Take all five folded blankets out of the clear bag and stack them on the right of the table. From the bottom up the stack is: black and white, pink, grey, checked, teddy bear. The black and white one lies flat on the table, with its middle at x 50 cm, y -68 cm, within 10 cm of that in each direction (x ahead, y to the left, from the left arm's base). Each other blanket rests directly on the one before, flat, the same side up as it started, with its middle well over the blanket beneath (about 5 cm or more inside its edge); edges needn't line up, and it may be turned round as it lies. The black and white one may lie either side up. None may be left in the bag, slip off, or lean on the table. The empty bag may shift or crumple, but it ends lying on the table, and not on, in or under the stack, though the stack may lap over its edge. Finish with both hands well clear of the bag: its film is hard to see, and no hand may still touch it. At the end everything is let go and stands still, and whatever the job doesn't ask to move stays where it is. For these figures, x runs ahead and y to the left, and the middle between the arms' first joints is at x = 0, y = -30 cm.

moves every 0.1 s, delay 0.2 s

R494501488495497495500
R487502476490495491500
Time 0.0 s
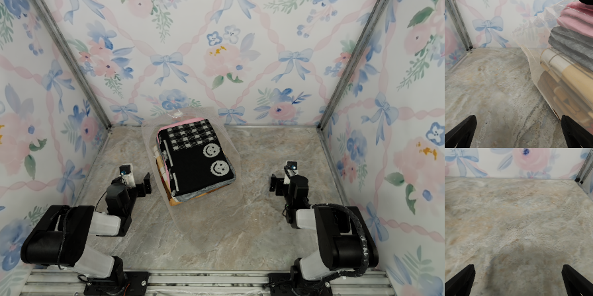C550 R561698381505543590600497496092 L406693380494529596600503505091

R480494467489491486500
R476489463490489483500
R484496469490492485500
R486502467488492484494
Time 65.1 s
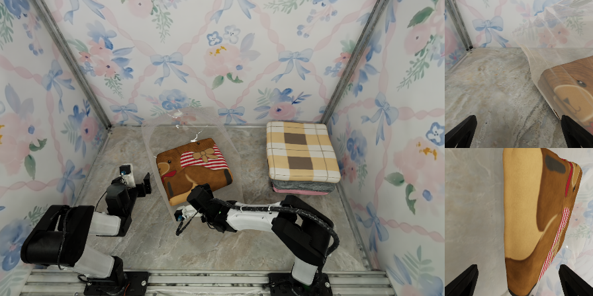C550 R474699357469565569472424559085 L406693380494529596600503505091

R493504512
R486507525500501500500
R487507524
R489509527
R490509527
R488509528
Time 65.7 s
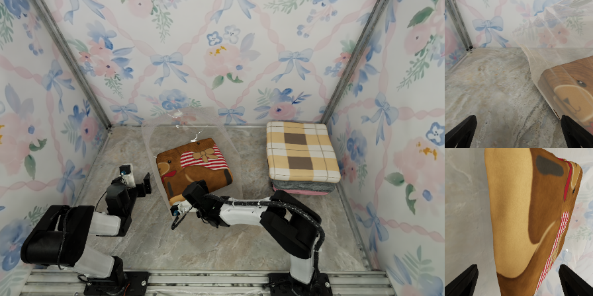C550 R470701363470565570474424560085 L406693380494529596600503505091

R489509526
R494508513499498500492
R498507504500498500492
R502506498500498500484
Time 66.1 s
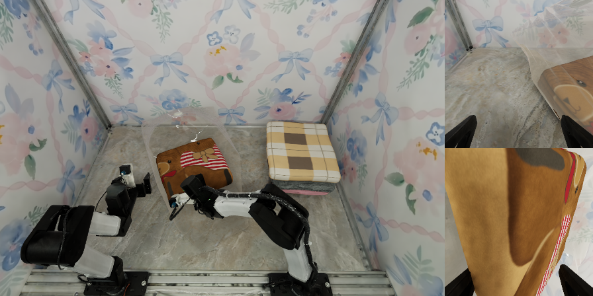C550 R466704372471565570474424560082 L406693380494529596600503505091

R503506497500498500489
R503506497500498500460
R504505498500498499460
R503502499501499500460
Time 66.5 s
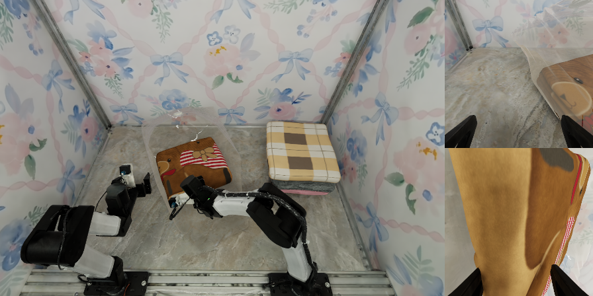C550 R466705372470566569474425560060 L406693380494529596600503505091

R504502499500499499460
R506490498504499500460
R507479498507500501460
R509460495511500503460
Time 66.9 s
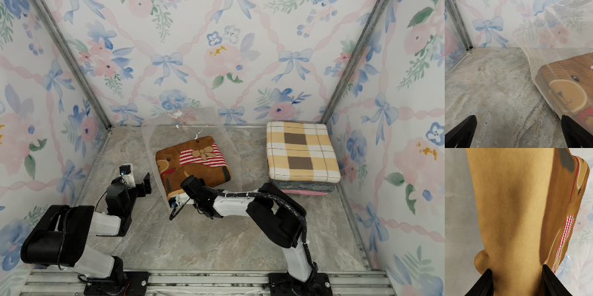C550 R466705372470565570475424560046 L406693380494529596600503505091

R511442494513500504490
R512427493514500505490
R510418494515500506460
R511415495515501506460
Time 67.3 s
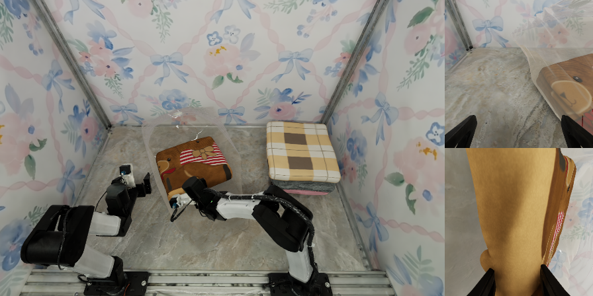C550 R468696370469559574475419554043 L406693380494529596600503505091

R512416495515502506460
R512415496515503506460
R512409498516503507461
R508421502515503508462
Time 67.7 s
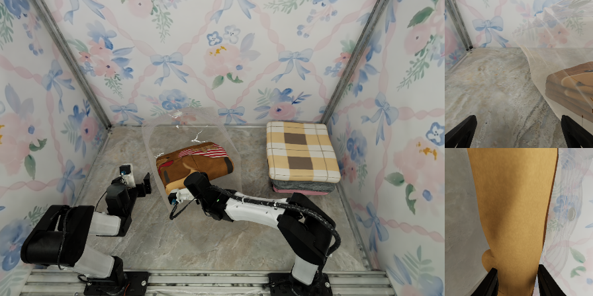C550 R470680367467553578477415547039 L406693380494529596600503505091

R508412503516503510463
R506428503514503509463
R508420500515503509490
R508416499516503511490
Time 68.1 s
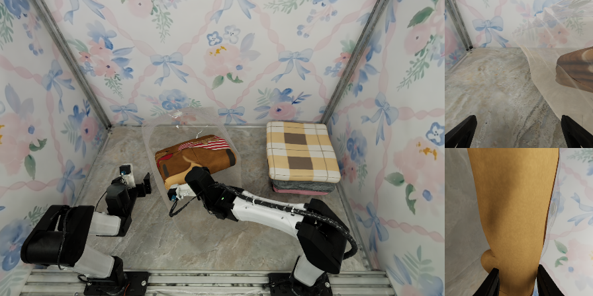C550 R471667366467547582478412542037 L406693380494529596600503505091

R508424500514502511490
R508419500515502512490
R507432501513502511490
R507442501512503510490
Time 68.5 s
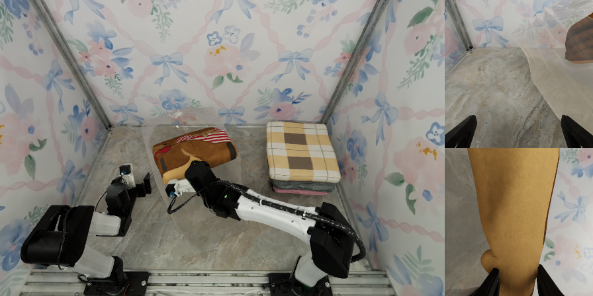C550 R472657366466542584479409537037 L406693380494529596600503505091

R507451501510502509490
R507455501509502509490
R506455501509502509490
R506454501510502510490
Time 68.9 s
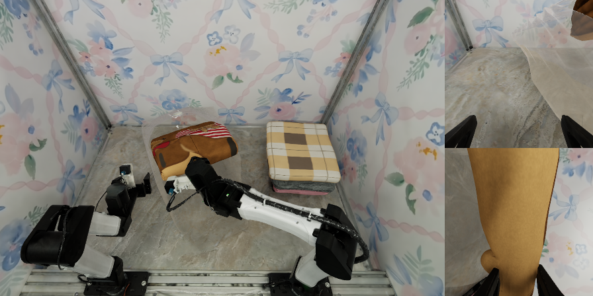C550 R472652366466540585480408535036 L406693380494529596600503505091

R505456501509502510490
R503464502508502509490
R500477502505501507490
R497492502502500503490
